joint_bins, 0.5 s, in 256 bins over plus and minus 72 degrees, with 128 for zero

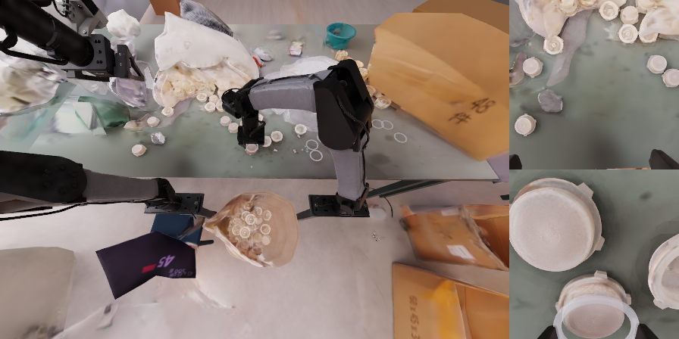R joints 53 125 97 -62 1 52, 249 20 37, -1 -1 -100, 0 -100 1, 55. L joints 13 76 98 -83 7 11, 276 356 320, 49 0 -87, 0 -100 0, 92. Camera -90 0 565, 39 1 -92, 2 -100 -1

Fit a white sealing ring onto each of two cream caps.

128 128 128 128 128 128 135 128 128 128 128 128 128 255
